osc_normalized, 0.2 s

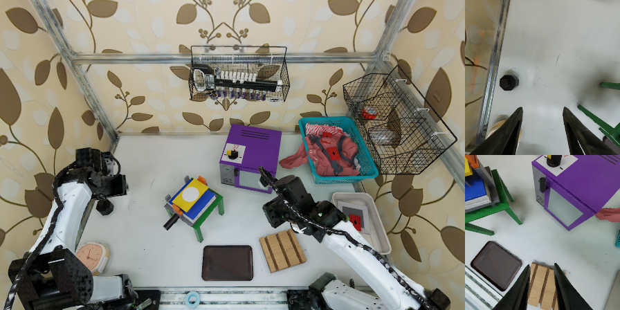R 241 -150 195, 53 34 -78, 54 -84 0, 32. L 321 368 177, 43 4 -90, 17 -98 4, 57. Camera -123 -40 907, 63 1 -78, 0 -100 -1

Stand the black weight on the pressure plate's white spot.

[0.000, 0.000, 0.000, 0.000, 0.000, 0.000, 0.30, 0.006, 0.257, -0.159, 0.017, -0.014, 0.199, -0.19]
